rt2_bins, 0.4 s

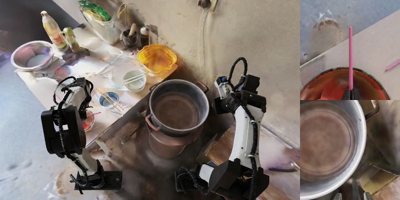R 288 -299 219, 49 10 -87, 20 -98 0, 24. L 276 380 87, -13 52 -85, 95 29 3, 3. Camera -90 10 877, 52 -1 -86, 0 -100 2

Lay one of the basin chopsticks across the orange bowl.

0 128 128 128 128 128 128 186 126 127 122 127 133 129 255
